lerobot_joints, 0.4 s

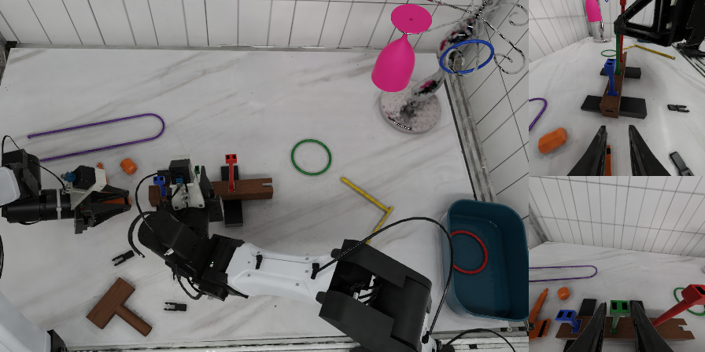R joints 66 118 71 18 61 21, 334 85 147, 97 3 -23, 5 -100 8, 32. L joints 16 112 55 -42 70 98, 314 228 70, 20 -92 -34, -97 -23 2, 27. Camera 0 11 849, 42 -7 -90, -3 -100 6
{"right_j1.pos": 65.5, "right_j2.pos": 117.6, "right_j3.pos": 71.2, "right_j4.pos": 17.8, "right_j5.pos": 61.2, "right_j6.pos": 20.7, "right_grip.pos": 35, "left_j1.pos": 15.7, "left_j2.pos": 111.6, "left_j3.pos": 54.7, "left_j4.pos": -42.0, "left_j5.pos": 70.0, "left_j6.pos": 97.8, "left_grip.pos": 29}

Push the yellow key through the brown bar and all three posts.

{"right_j1.pos": 65.4, "right_j2.pos": 117.1, "right_j3.pos": 67.5, "right_j4.pos": 27.4, "right_j5.pos": 60.6, "right_j6.pos": 19.9, "right_grip.pos": 27, "left_j1.pos": 15.7, "left_j2.pos": 111.6, "left_j3.pos": 54.7, "left_j4.pos": -42.0, "left_j5.pos": 70.0, "left_j6.pos": 97.8, "left_grip.pos": 29}
